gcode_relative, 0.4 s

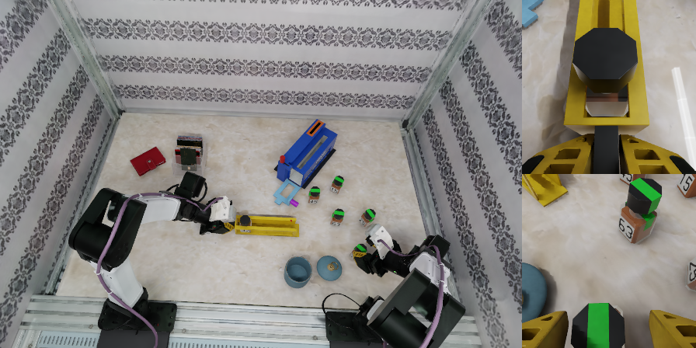R 204 -314 62, 55 54 -63, 72 -70 2, 50. L 273 78 30, 1 -76 -65, -100 0 -2, 12. Camera -121 -27 954, 53 2 -85, 5 -100 1

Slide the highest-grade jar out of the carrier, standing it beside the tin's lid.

T1 G91 G1 X-5.3 Y-4.6 Z11.8 A-0.1 B-0.1 C0.1 S50.3
T2 G91 G1 X0.0 Y0.0 Z0.0 A0.0 B0.0 C0.0 S0.0
